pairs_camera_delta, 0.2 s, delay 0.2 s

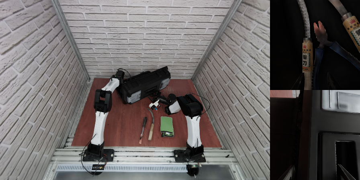R 117 34 924, -91 -38 15, 7 -50 -86, 70. L -82 -8 1071, 31 31 90, 26 88 -39, 39. Camera 878, 2 -64 -77

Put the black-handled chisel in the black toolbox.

R: position x=+0 y=+0 z=+0 rotation rx=+0.0 ry=-0.1 rz=+0.0 grip=-32 | L: position x=+19 y=-30 z=-59 rotation rx=-5.6 ry=+2.7 rz=-11.4 grip=+1
